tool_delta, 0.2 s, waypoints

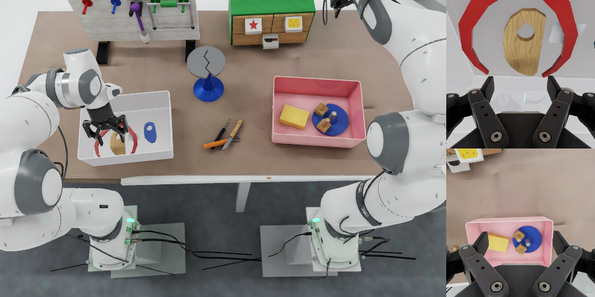R 380 754 740, 2 100 6, 99 -2 -11, 88. L -404 1050 457, 7 89 -45, 99 0 15, 73. Camera 1110, -1 92 38, 100 1 0

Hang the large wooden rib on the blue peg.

R500500500500500500501 L513501515499498498499
